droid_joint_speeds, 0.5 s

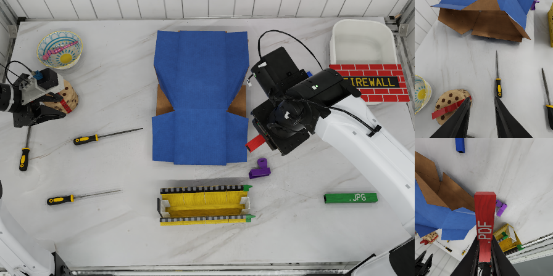R joints 31 96 88 -69 -1 85, 299 -119 167, 19 13 -97, -78 -58 -23, 19. L joints 23 117 97 -72 42 100, 395 348 116, 22 -63 -74, -96 -26 -6, 41. Camera -7 6 846, 40 0 -91, -1 -100 0

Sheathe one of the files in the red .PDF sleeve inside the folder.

[0.00, 0.00, 0.00, 0.00, 0.00, 0.00, 1.00, 0.05, 0.03, -0.44, 0.24, 0.15, 0.09, 0.55]
